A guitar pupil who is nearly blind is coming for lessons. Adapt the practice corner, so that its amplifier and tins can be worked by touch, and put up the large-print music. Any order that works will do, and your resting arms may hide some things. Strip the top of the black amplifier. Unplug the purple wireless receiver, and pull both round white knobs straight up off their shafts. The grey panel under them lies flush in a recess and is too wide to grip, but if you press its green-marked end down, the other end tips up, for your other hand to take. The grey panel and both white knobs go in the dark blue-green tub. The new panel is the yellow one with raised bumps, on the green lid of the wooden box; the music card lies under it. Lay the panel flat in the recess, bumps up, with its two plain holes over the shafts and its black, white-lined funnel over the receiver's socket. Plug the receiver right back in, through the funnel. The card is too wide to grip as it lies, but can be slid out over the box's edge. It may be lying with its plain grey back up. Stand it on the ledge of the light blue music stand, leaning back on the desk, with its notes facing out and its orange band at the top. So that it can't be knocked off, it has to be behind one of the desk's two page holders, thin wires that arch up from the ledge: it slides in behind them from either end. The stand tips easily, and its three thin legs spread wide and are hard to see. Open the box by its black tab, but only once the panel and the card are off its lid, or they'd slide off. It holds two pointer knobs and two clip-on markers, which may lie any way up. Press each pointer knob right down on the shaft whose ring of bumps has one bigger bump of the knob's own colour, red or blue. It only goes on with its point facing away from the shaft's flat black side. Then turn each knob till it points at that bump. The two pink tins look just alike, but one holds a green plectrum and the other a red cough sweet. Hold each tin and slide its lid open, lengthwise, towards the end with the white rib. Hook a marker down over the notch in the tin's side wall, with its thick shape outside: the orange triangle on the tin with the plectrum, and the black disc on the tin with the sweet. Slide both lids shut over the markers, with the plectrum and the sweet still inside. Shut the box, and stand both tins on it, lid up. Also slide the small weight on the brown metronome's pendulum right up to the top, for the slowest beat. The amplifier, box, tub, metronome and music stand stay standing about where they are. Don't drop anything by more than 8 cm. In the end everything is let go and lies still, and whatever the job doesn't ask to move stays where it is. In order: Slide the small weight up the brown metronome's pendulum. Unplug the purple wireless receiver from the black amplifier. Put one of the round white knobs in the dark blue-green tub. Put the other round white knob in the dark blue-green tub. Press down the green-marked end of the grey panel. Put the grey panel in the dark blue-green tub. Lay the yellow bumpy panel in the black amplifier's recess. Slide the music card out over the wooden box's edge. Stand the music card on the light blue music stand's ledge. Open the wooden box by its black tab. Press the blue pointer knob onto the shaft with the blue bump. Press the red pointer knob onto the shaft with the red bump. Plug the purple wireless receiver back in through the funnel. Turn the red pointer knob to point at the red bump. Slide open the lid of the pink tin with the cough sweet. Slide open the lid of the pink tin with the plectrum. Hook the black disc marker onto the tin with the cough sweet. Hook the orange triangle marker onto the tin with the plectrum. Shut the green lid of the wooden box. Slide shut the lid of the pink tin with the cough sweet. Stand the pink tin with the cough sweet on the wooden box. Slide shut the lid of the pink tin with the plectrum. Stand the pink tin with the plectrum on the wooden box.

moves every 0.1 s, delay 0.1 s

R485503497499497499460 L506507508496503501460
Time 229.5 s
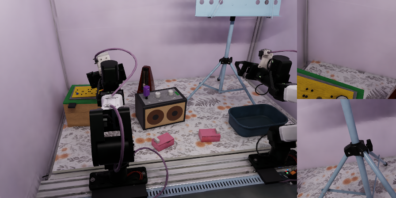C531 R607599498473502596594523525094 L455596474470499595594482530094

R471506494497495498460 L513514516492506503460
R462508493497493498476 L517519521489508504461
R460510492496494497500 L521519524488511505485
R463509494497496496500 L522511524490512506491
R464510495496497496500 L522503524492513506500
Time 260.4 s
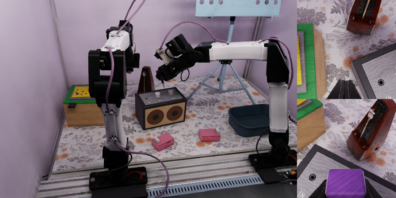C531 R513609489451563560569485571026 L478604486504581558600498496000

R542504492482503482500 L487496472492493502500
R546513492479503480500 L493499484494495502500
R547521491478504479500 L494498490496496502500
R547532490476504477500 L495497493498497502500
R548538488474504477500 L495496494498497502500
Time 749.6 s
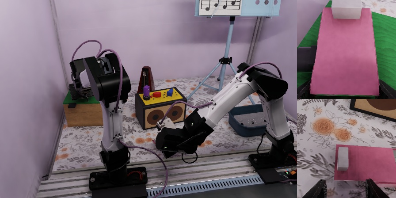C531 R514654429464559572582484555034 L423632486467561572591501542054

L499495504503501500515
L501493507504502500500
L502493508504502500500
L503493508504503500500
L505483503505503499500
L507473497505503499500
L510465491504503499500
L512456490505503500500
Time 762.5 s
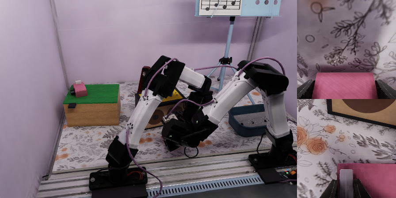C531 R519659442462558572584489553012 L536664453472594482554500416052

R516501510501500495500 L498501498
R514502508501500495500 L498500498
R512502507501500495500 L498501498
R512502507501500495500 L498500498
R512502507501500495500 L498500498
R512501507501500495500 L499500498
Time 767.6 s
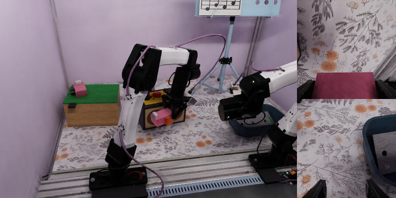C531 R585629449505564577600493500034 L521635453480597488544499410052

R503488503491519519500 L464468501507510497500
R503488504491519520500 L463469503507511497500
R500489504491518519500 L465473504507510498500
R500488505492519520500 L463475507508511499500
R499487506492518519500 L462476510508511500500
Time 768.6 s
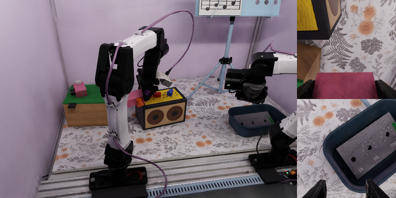C531 R601620458525572564592503461034 L494616458483598507525511404052

R475500496498501514500 L464485527504514506500
R475500496498501514500 L466485529504513505500
R477500497499501513500 L466490532501513506500
R481500498500501511500 L467497535498513507500
R487501499501501508500 L469500535498512507500
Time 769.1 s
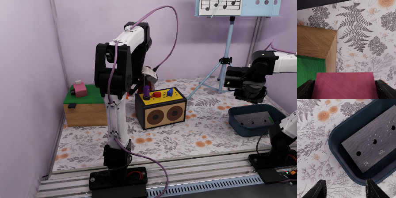C531 R598620457520575563592508461034 L479613466479597509513512402052

R492500501501501505500 L469503536497512506500
R496499501 L469504537497512506500
L471503538498511505500
L471507539497511505500
L471510539498511505500
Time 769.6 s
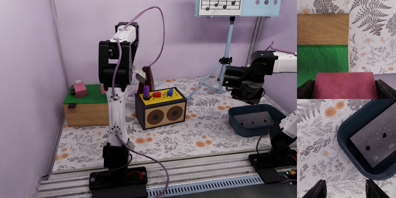C531 R595621457516576563590514460034 L468616477474596503501503400052

L476507534499509504500
L478511531500508504500
L481511530501507504500
L483510528502506504500
L487512524504504503500
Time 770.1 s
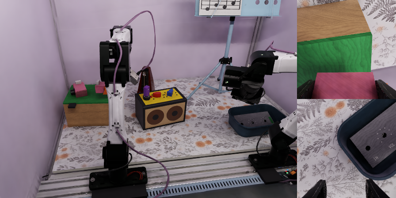C531 R595621457516576563590514460034 L460623485471596497491494401052

L491512519505503503500
L494512515506502502500
L495510511504501502500
L495508510505500502500
L495506510505499502500
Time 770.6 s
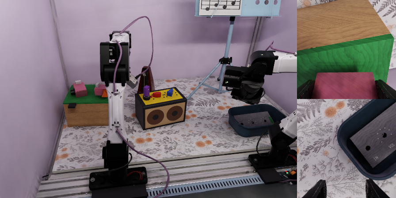C531 R595621457516576563590514460034 L458628488470595497487493401052

L495508509505499502500
L495505508505499502500
L495505508505499502500
L495505508505499502500
L496506507505499501500
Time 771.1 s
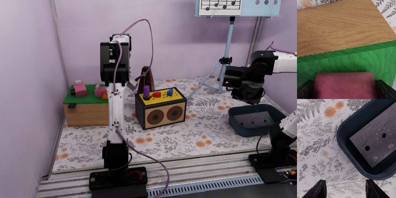C531 R595621457517576562591513460034 L458631489469595498487494401052

L497505507505499500500
L498504507504499500500
L498504506504499500500
L498503506504499500500
L498504506504499500500
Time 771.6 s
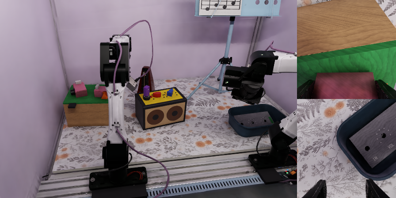C531 R595620457517576563591513460034 L457631489468595499487495401052

L499503506503499499500
L499503506
L499503506
L499502506
L499502505
L499502504
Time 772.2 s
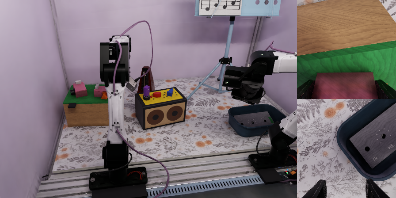C531 R595620457517576563591513460034 L457631489468595501488496401052

L500502503
L500502502
L500502502
L501502501
hold
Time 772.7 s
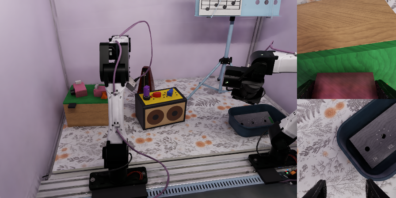C531 R595620457517576563591513460034 L457631490468595502488498401052

hold
hold
L501501500500500500520
L501502500500500500520
L501501499499500500515
L502499496
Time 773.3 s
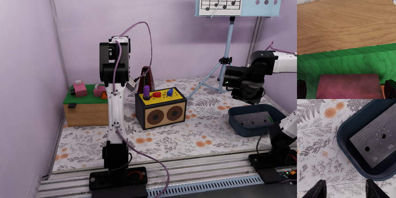C531 R595620457517576563591513460034 L456632491468595504488500401071

L502498495
L502498495
L502497497
L501497497
L504487498
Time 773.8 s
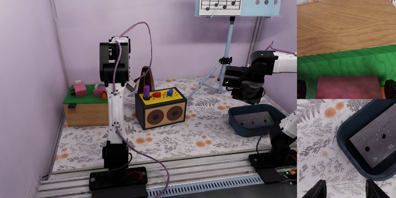C531 R595620457517576563591513460034 L456633491468595502488498401071

L506477499
L508467499
L510465496502500500500
L508463487503500501500
L506461480505500501500
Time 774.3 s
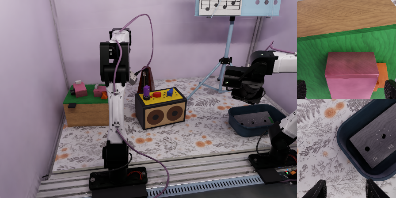C531 R595620457517576563591513460034 L458623492468595504488501401071

L501457469508500502500
L498449462512500502500
L495451453513499503500
L493459450512499503500
L492468451510499504500
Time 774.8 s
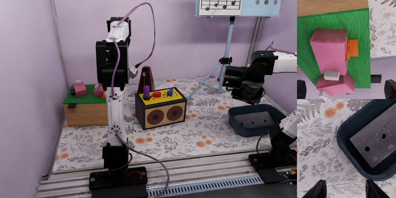C531 R595620457517576563591513460034 L459608480468594514488511401071

L491472453509500504500
L493481469506500504500
L494490482503500503500
L495499494
L495504499
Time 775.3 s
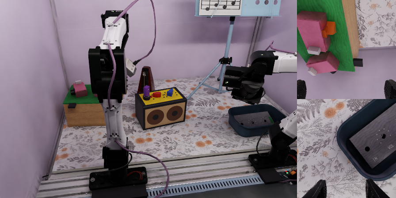C531 R595620457517576563591513460034 L458599466466591523488520403071

L495504499
L495504499
L496503500
L498501501
L499499502
L499500502
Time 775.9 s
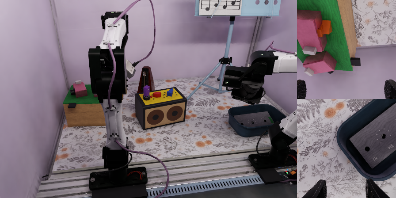C531 R595620457517576563591513460034 L457600465464591521488518402071

L500499502
L500499502
L500499502
L500499502
hold
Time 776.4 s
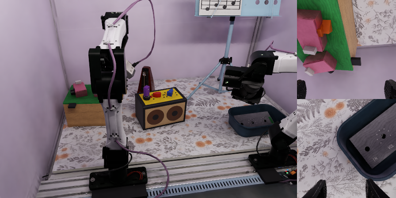C531 R595620457517576563591513460034 L457600465464591521488518402071

hold
hold
hold
R493483511501496501466
R486466522503491502466
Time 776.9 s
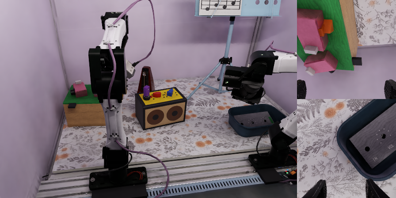C531 R595620457517576563591513460025 L457600466464591522488519403071

R479450531505487502483
R477446536506484501500
R474448536508482499500
R473449536509482498500
R471449536510482498500
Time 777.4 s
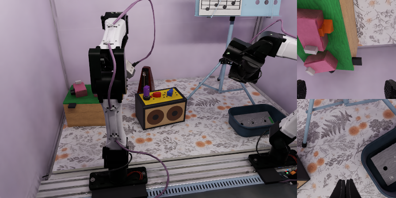C531 R588601468506571570595518474000 L457600466464591522488519403071

R470446537511483498500
R469445537512484498500
R468444537513484498500
R468444538515485497500
R469443538516486497500
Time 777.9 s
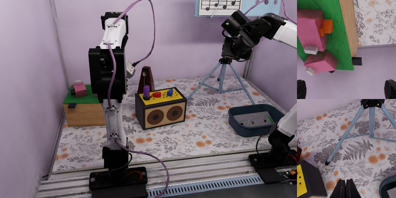C531 R579581481497560580599515493000 L457600466464591522488519403071

R469441539518488496500
R470439539519489496500
R471437539520491495500
R473436540521493494500
R475434540523496493500
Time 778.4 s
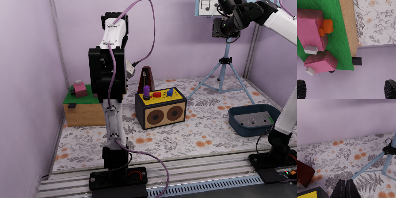C531 R568561494490545589599507508000 L457600466464591522488519403071

R477434540523498492500
R486451529518499494500
R494467519512499498500
R501482509507500500500
R503485506505500503500
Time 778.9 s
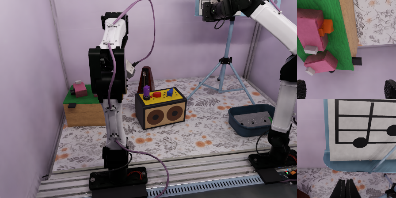C531 R560546504490529595599494512000 L457600466464591522488519403071

R502486505505500504500
R501487505504500505500
R501489504504500505500
R500492503503499504500
R499495501502499503500
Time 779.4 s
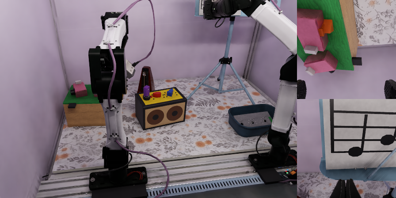C531 R561543505491525596599495511000 L457600466464591522488519403071

R498498500
R498501498
R499503498
R499503498
R500503498
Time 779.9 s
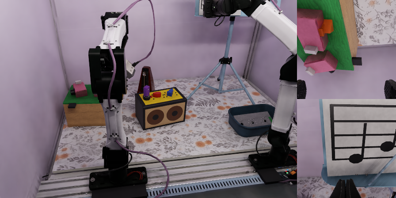C531 R561542506490523597599497511000 L457600466464591522488519403071

R500502498
R501501499
hold
hold
hold
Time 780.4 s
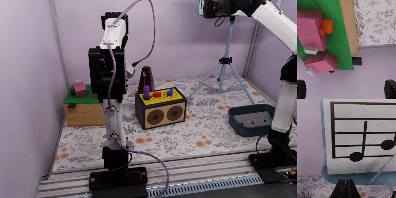C531 R561542506490524597599497512000 L457600466464591522488519403071

hold
R499499509
R498497518
R497495525
R494497528
R492503523498499497500
R492506518498498497500
R494506515498498497500
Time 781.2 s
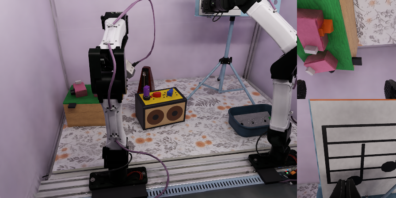C531 R561539513490523597599499510000 L457600466464591522488519403071

R496505513498499497500
R496503513
R496505512
R496508512499500497500
R497508513
